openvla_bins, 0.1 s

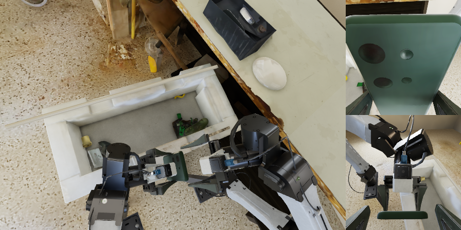R 41 132 458, -96 23 17, -19 -96 21, 92. L -7 167 554, 85 -4 53, 20 95 -25, 82. Camera 993, 19 -28 -94

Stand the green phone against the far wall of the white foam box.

126 129 132 125 130 127 255 128 128 128 128 128 128 192
